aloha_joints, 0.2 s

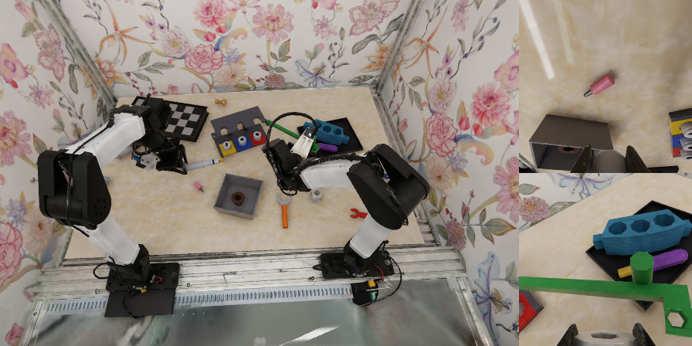R joints 40 93 42 4 52 56, 355 -178 107, 82 -33 -46, -48 -84 -25, 41. L joints -11 98 75 -64 16 -101, 302 193 115, 0 -28 -96, 100 -1 1, 27. Camera -183 -39 834, 53 0 -85, -5 -100 -3
[-0.196, 1.704, 1.308, -1.111, 0.284, -1.764, 0.29, 0.699, 1.623, 0.733, 0.069, 0.905, 0.975, 0.44]

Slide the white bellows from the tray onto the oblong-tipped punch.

[-0.196, 1.704, 1.308, -1.111, 0.284, -1.764, 0.00, 0.699, 1.607, 0.730, 0.084, 0.918, 0.974, 0.00]
